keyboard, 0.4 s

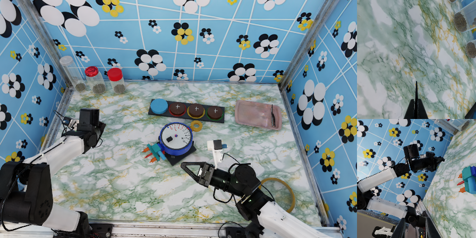R 28 666 272, -93 0 37, 16 89 42, 25. L -348 797 486, -25 74 62, 43 -49 76, 4. Camera 884, 1 83 56, 100 -1 0

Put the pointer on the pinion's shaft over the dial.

R> a12 r6 w1 k1 j2 L> d95 r41 s6 i11 e16 l10 x4
